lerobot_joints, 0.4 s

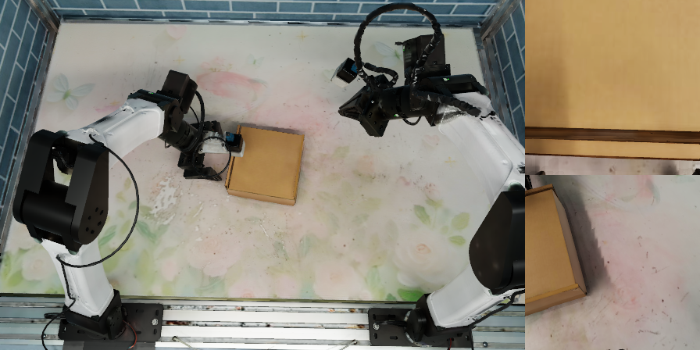R joints 8 103 80 -41 -35 -49, 410 -154 145, 28 62 -73, 90 -43 -1, 2. L joints -17 117 77 -43 31 79, 345 110 22, -7 -52 -85, -99 10 1, 81. Camera 0 9 839, 36 0 -93, 2 -100 0
{"right_j1.pos": 7.8, "right_j2.pos": 103.0, "right_j3.pos": 80.5, "right_j4.pos": -40.8, "right_j5.pos": -34.7, "right_j6.pos": -48.9, "right_grip.pos": 2, "left_j1.pos": -16.9, "left_j2.pos": 117.2, "left_j3.pos": 76.6, "left_j4.pos": -42.9, "left_j5.pos": 31.5, "left_j6.pos": 79.3, "left_grip.pos": 87}

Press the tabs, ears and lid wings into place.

{"right_j1.pos": 8.0, "right_j2.pos": 100.3, "right_j3.pos": 65.5, "right_j4.pos": -32.3, "right_j5.pos": -42.5, "right_j6.pos": -57.5, "right_grip.pos": 39, "left_j1.pos": -16.9, "left_j2.pos": 117.2, "left_j3.pos": 76.6, "left_j4.pos": -42.9, "left_j5.pos": 31.5, "left_j6.pos": 79.3, "left_grip.pos": 89}
